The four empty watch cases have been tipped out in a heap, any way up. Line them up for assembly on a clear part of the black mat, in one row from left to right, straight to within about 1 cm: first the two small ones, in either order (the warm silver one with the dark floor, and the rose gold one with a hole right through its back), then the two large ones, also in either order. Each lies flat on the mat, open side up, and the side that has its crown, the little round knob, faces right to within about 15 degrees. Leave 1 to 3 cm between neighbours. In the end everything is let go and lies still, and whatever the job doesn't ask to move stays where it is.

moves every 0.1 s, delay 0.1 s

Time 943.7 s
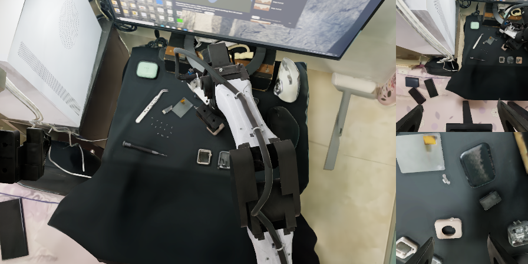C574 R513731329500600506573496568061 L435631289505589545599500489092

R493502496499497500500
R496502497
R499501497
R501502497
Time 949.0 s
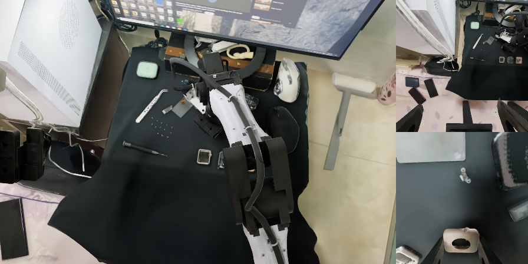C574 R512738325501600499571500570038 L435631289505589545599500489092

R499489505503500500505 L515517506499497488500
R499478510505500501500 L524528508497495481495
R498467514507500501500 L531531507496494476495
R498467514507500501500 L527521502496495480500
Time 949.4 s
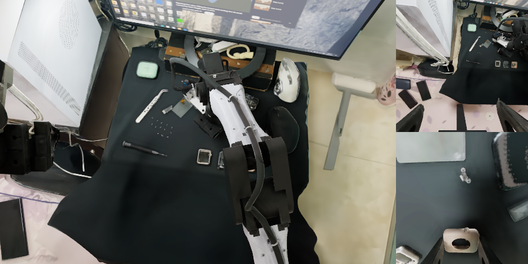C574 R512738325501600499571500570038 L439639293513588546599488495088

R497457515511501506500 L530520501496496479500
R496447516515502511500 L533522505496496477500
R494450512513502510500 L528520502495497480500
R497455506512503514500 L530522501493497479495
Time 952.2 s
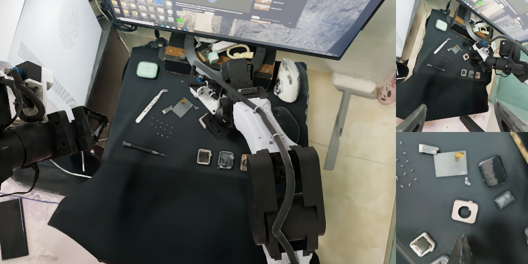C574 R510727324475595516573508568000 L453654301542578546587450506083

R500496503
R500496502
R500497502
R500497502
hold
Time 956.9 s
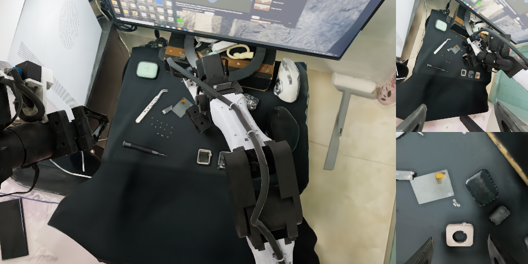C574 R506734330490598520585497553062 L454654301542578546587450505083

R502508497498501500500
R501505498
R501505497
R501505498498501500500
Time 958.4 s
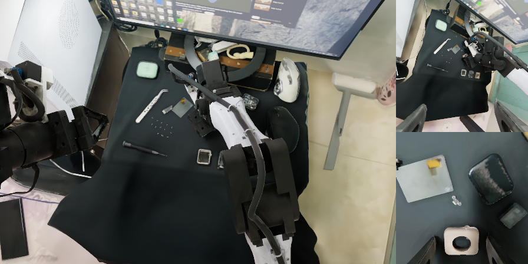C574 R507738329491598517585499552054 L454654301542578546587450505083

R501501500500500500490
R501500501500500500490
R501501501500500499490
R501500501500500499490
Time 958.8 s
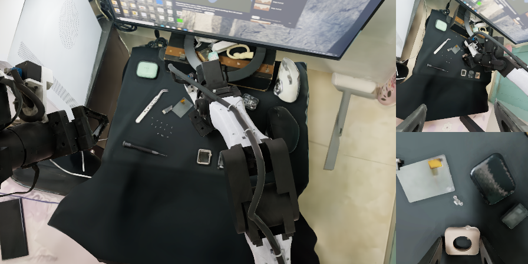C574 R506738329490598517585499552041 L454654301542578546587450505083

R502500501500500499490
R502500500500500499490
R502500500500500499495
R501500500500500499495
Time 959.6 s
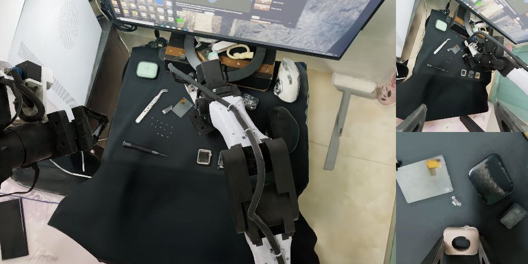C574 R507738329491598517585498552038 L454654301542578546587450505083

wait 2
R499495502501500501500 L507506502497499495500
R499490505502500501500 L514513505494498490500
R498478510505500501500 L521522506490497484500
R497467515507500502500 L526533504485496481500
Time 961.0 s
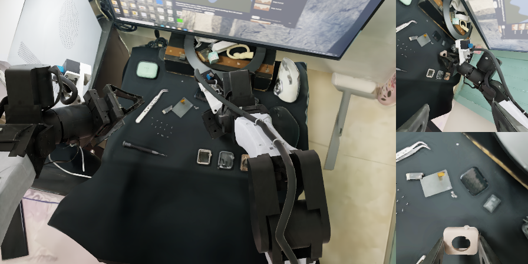C574 R510728327467588535587513548038 L472670313572559536553419525074

R489450490511498533500 L530539492475499479500
R490448491512498533500 L530539490474499480500
R491448490512498533500 L529539490473500480500
R492449488511497533500 L528540490472500481500
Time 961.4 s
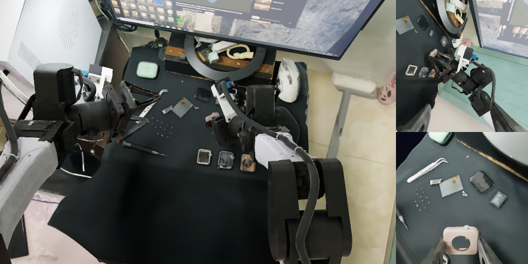C574 R510723324446573543582532548038 L481678317583546531535413535072

R492449486510496533500 L528540489471501481495
R492449485510496533500 L527540488470501481495
R493448484510495532500 L527540487469502481494
R494451482509494532500 L526541486468502483500
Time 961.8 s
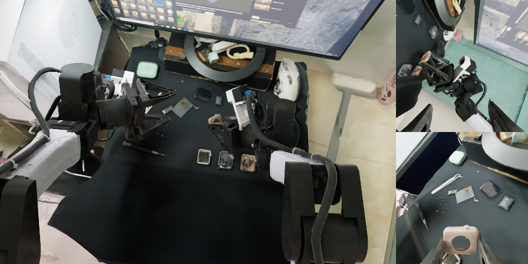C574 R511718321432554549573547550038 L489685321591534526520413544067

R494458484505494525500 L518534483471502488500
R494466482502493523500 L516531483472503490500
R494472482502494520500 L515526486477503491500
R496476482502494519500 L516527487478503492500
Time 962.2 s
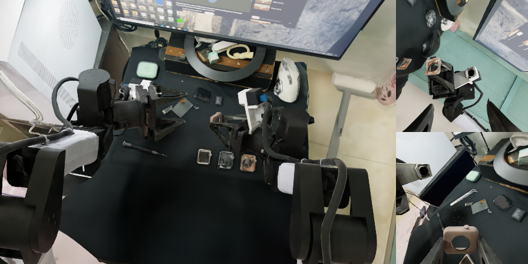C574 R511707320421531553560556557038 L495692321596522519507419558065

R497485480498494517500 L514525488479503494500
R498487481497494516500 L512519489483503495500
R498486484498494514500 L510515491486503496500
R498487485498494512500 L510514491488503497500
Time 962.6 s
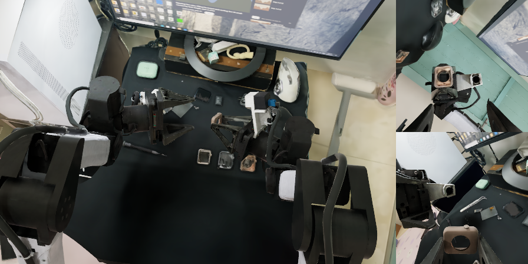C574 R511705318417519553552563558038 L499696320598517515503426567065

R498488485498494511500 L510514491489503498500
R499488485499495510500 L510514491490503498500
R500488485499495510500 L510514491491503498500
R500491486498495508500 L508514491492502499500
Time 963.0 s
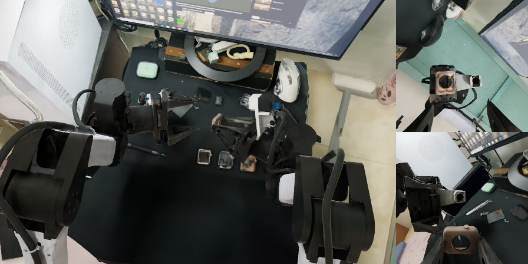C574 R511703316416512552546566560038 L502696319598514512502428569065

R499492487497495506500 L505513492492502500500
R499492489498495504500 L503512493494501501500
R499491490500495503500 L502512494495501501500
R499491491501495502500 L502512494495501501500
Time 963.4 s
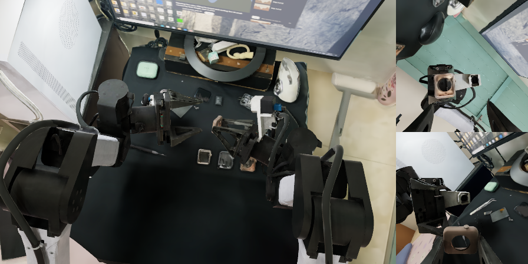C574 R511703315415511551543570557038 L503697319598513511502429571065

R500491491501496502500 L502512494495501501500
R500492493501497501500 L502510494495501501500
R500492496502498501500 L501507496497501500500
R499492499 L500503497
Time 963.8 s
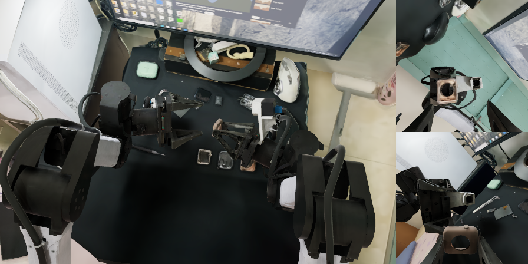C574 R511703313413509549541571558038 L504699318598514510503432573065

R500493501 L500502498
R500495501 L500500499
R501495501
R501495502
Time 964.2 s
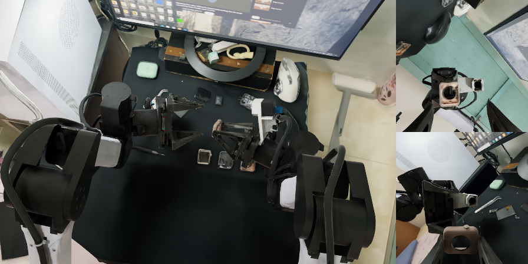C574 R511703313413509548539571559038 L504700317599514509503433574065

R501495502
R501495502
R500496502
R500498501
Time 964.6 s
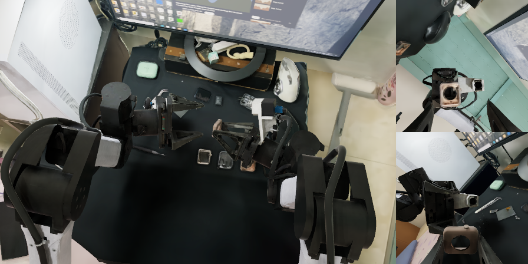C574 R511702313413508548540570559038 L504700317599514509503432574065

hold
hold
hold
L505499496501501500500
L511498493502503500500
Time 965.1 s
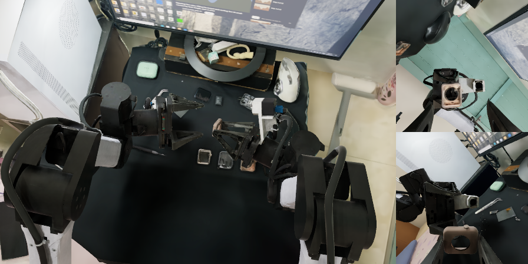C574 R511701313413508548540570560038 L504700317599514509503432573065

L510498493
L510498493501502500500
L509498494502502500500
L509498494
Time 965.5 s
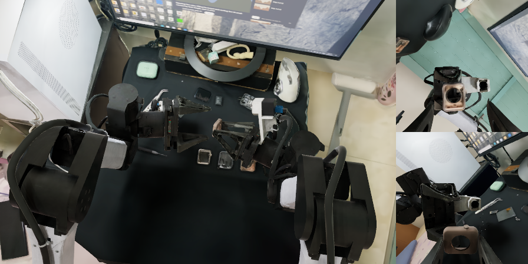C574 R511701313413508548540570560038 L508699315599513506505431572065

L507499495
L506499496501501500500
L505500496
L506501496500501501500
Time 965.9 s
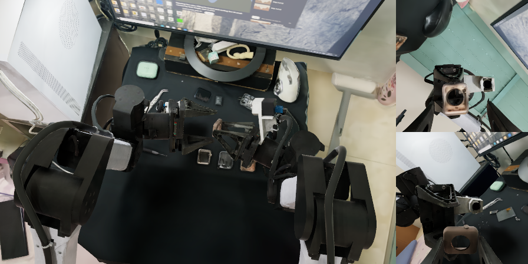C574 R511701313413508548540570560038 L511698313599513503507430571065

L506501495
L503501497
hold
hold
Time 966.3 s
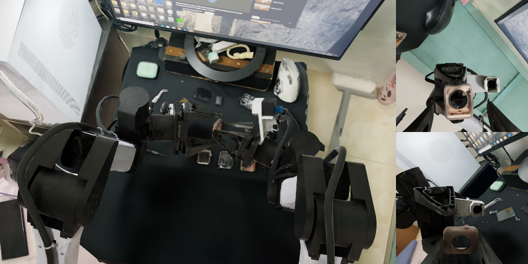C574 R511701313413508548540570560038 L513699312599513501508430571065

hold
L499500501500499501495
L499500501500499500495
L499499502501499500490
L499499502501499500490
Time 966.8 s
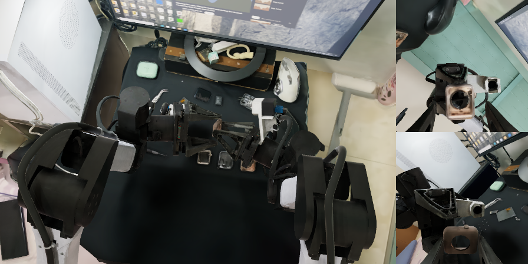C574 R511701313413508548540570560038 L513699311599513501509430571056

L499500502500499500490
L499500501500499500490
L500499501500499500490
L500499501500499500490
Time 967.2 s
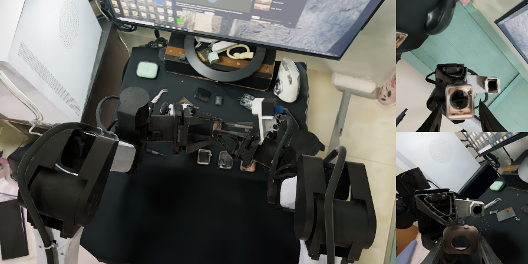C574 R511701313413508548540570560038 L512699311599513501508431572041

L500499501500500500490
L500499501500500500490
L500498501500500500490
L500498501500500500490
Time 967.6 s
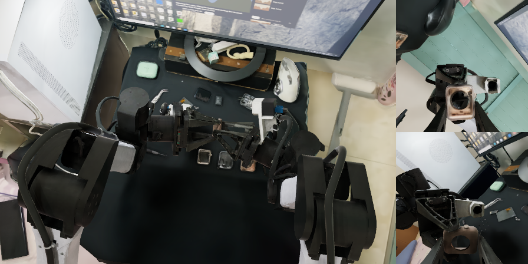C574 R511701313413508548540570560038 L512699312599513502508430571033

L500498501500500500495
L500498501500500500495
L500498501500500500495
L500498501500500500505
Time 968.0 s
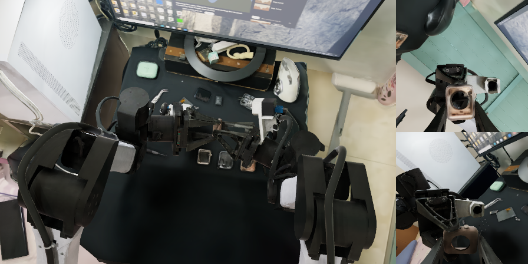C574 R511701313413508548540570560038 L512699312599513502508431571033

hold
L501498501
L501498501
L500498501
L500498501
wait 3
L500498501
hold
hold
R501500501500500500522
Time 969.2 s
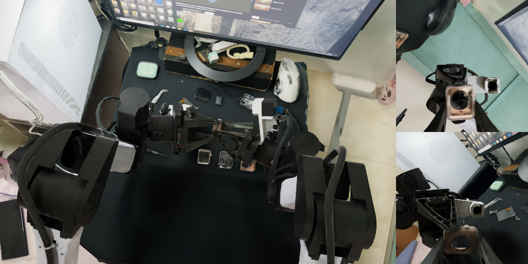C574 R511701313413508548540570559038 L512699311599514502508431572033

R501500501500500500522
R500499501500500500512
hold
L501498501
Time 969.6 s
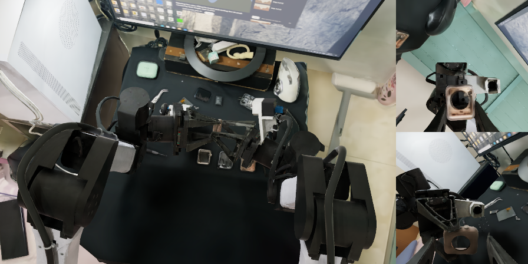C574 R511701313413508548540570559059 L512699311599514502508431572033

hold
R512500502500502499500 L494501505504498502500
R523499504500505499500 L487503509506496505500
R530502505499506495500 L487505506512497509500
R531505505496506490500 L486507505519497512500
R521505504496502484500 L488509503524499514500
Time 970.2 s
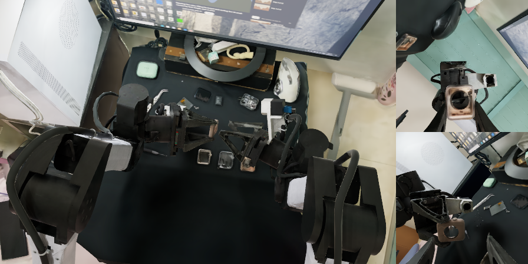C574 R518705313416516551543578545059 L510701312597523504513431572033

R515503506501499479500 L489513500526500516500
R512502508504497476500 L489517499525500518500
R511505508502497475500 L489519497524501519500
R510506507500496475500 L489520496523502520500
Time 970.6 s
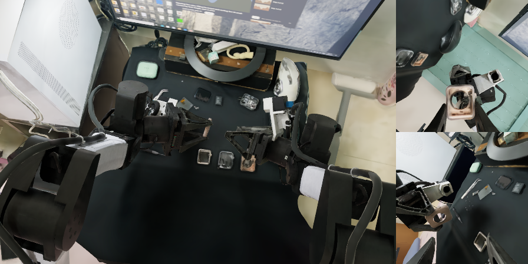C574 R520707312418535546553577536059 L507702312592537510524423559033

R508505508498496475500 L490521494522503520500
R506503509498495476500 L492521492520504520500
R501503508497495478500 L492522491519504521500
R501502507500496484500 L490522491518504522500
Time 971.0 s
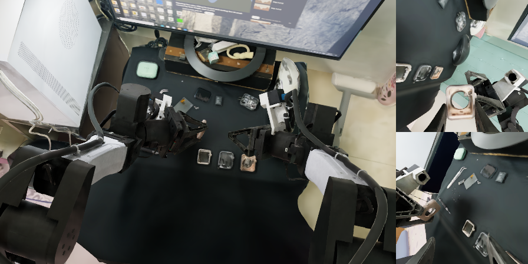C574 R522709312428558538569566530059 L504706312582554518544420541033

R502502506502497490500 L489522492517504522500
R502501504503498495500 L488522492517504523500
R500500503502498497500 L488523492516505523500
R499499502502498498500 L487523491515505524500
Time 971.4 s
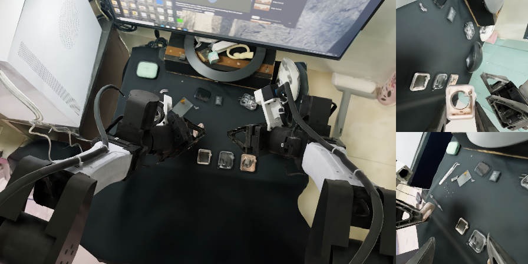C574 R523710313432563537573560531059 L502710310570567525562426526033

R498499502 L487523492514505524500
R498499502 L486523492514505524500
R498499501 L485522492514506524500
R498499501 L484523491513506525500
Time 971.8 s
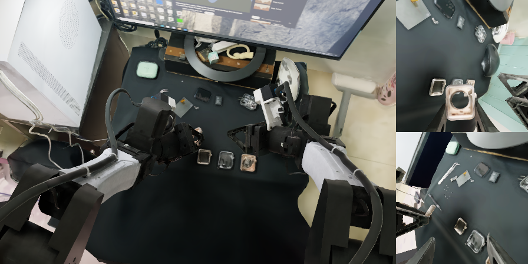C574 R523709314432564537574559533059 L500713309556577531578438512033

L484522491512506526500
L483521491512506526500
L482520492512506526500
L482520492511506526500
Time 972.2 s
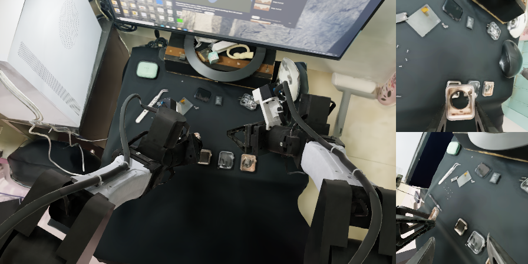C574 R523709314432564537574559534059 L498717307540584538590457500033

L481521492510506527500
L481524491510506527500
L480528491509505528500
L480536490506504525500
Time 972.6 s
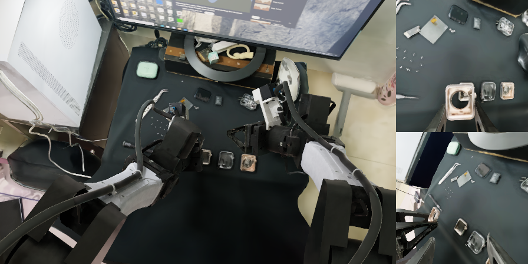C574 R523709314432564537574559534059 L497718307526586545597476491033

L479542490503503522500
L481541492502502518500
L484533492501502514500
L487530491499501511500
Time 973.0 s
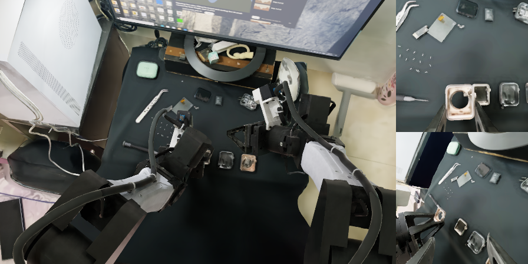C574 R523709314432564537574559534059 L495725306513586549599492487033

L489528491498501508500
L490528491498501507500
L491527491498501506500
L491527491497501506500
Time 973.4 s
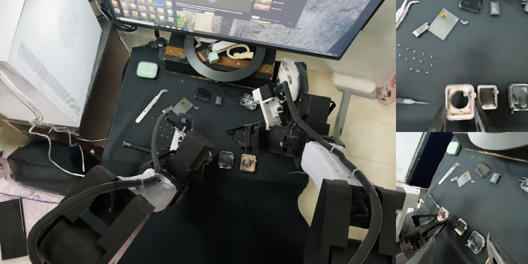C574 R523709314432564537574559534059 L494729307510586550599496487033

L491528490497500506500
L492526490497500505500
L492522491498500505500
L493519492498500505500
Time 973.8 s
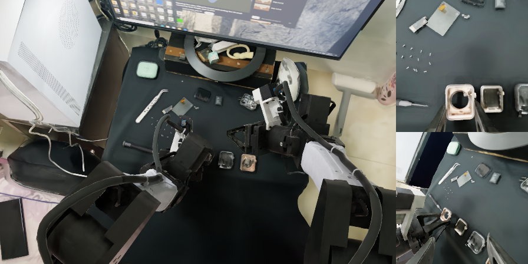C574 R523709314432564537574559534059 L493731306510586550599497487033

L492518491497500505500
L492518491497500505500
L492518491497500505500
L494515492498500504500
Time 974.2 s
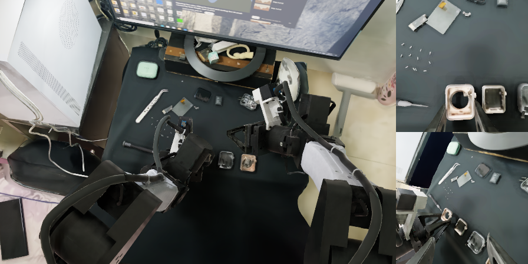C574 R523709314432564537574559534059 L493733305508587549599498487033

L496508496
L498503498
L498501499
L499501499
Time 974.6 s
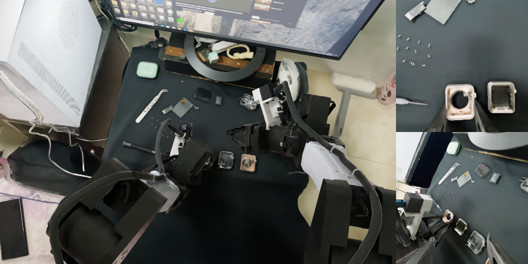C574 R523709314432564537574559534059 L492736304506587548599500487033

L499501498
L499501498
L499502498
L499502498
L499501498
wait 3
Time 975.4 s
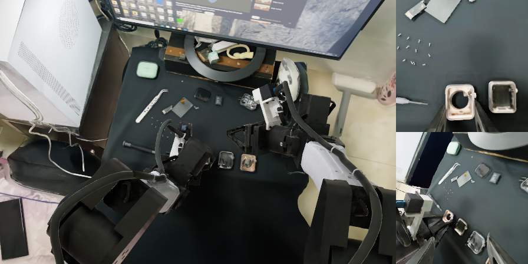C574 R523709314432564537574559534059 L492736304506588548599501487033

hold
L500500500500500500514
L500500500500500500514
L500500500500500500508
hold
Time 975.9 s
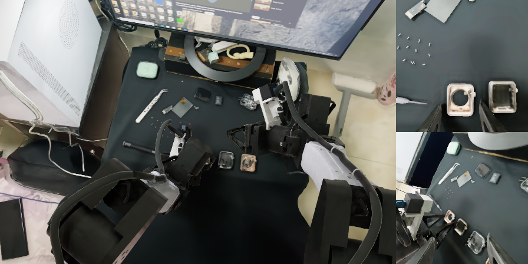C574 R523709314432564537574559534059 L492736304506588548599501487046

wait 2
L502494503501500498500
L504489505502500497500
L509477510505500495500
L513466516507501493500
L517450509507500493500
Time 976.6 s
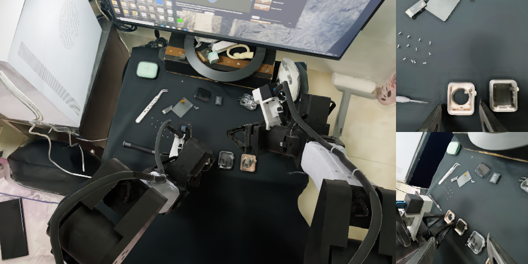C574 R523709314432564537574559534059 L492735304507587549599500487046

L518440500507500494500
L517440480503500497500
L513444466499499500500
L509455467498498500500
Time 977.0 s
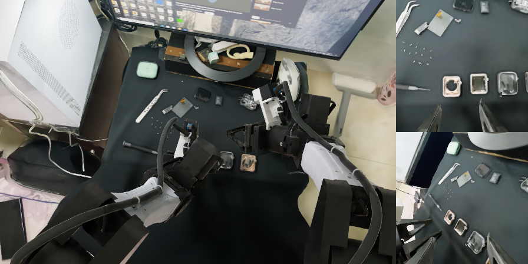C574 R523709314432564537574559534059 L496719297507588547599501483046

L508461476500497499500
L505474491502496498500
L504482500503496497500
L503486506503497496500
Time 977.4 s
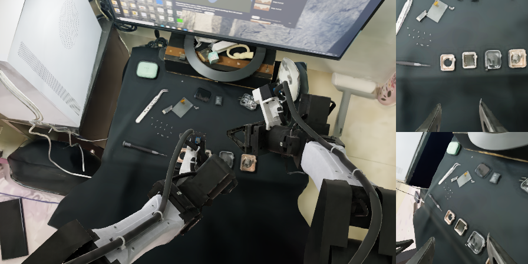C574 R523709314432564537574559534059 L498713290505589545599503483046

L503486506503497496500
L503486505502498497500
L503486505503498497500
L504488506503499497500
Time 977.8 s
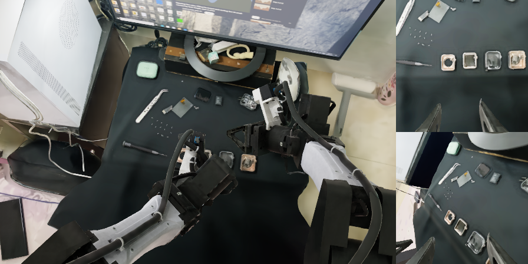C574 R523709314432564537574559534059 L498712290505589546599502485046

L503492505502499498500
L502496504
L502497503
L503497503
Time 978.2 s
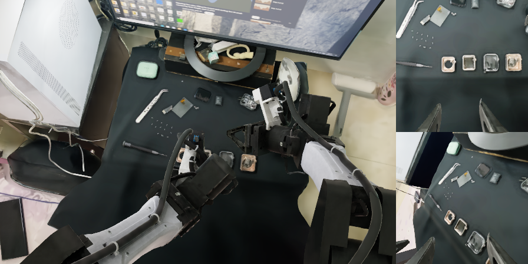C574 R523709314432564537574559534059 L498710290506588547599501486046

L503497503
L503497503
L502497502
L501498501
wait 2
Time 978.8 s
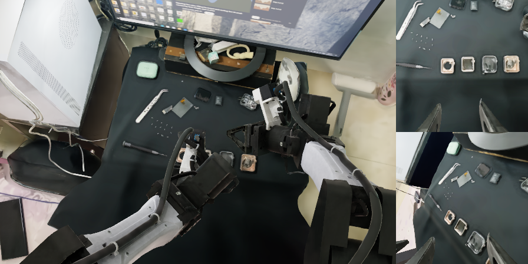C574 R523709314432564537574559534059 L499710291506588548599501486046

hold
hold
hold
hold
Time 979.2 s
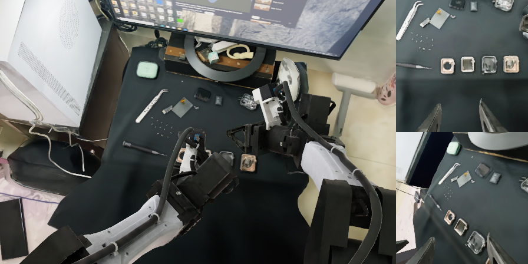C574 R523709314432564537574559534059 L499709291506588548599501486046

hold
hold
hold
hold
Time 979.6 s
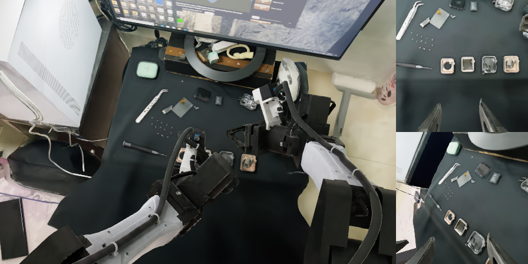C574 R523709314432564537574559534059 L499709291506588548599501486046

hold
hold
hold
hold
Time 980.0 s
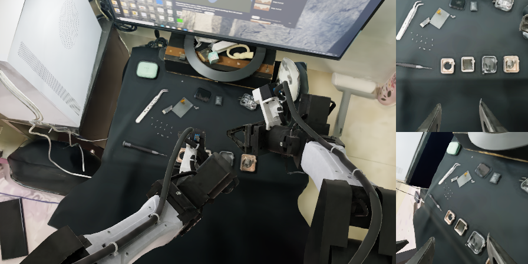C574 R523709314432564537574559534059 L499709291506588548599501486046

done
